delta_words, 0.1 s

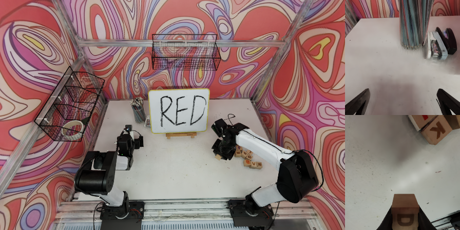R 248 786 369, -4 100 4, 80 5 -59, 29. L -243 819 509, -8 46 88, 100 5 7, 94. Camera 882, 0 77 64, 100 0 0

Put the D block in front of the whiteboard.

R left 42 up 8 away 9 tipaway 2 ccw 15 tipleft 6 close 14 L right 0
